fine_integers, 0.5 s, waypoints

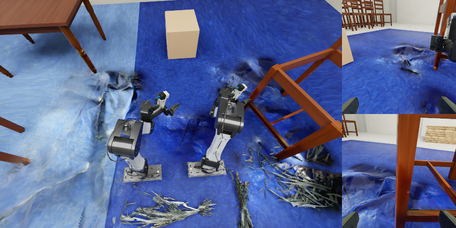R 376 -449 236, 32 -95 -4, -95 -32 4, 92. L 361 -22 262, 56 -83 -1, -83 -56 0, 92. Camera -122 10 957, 49 -2 -87, -7 -100 -2
37576,-44874,23622,14933,-10237,13943,9220,36087,-2225,26183,16441,-8743,16268,9220

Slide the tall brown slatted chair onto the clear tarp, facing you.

37876,-45457,24708,14494,-10434,14119,9220,35735,-2653,25911,16333,-8736,16012,9220
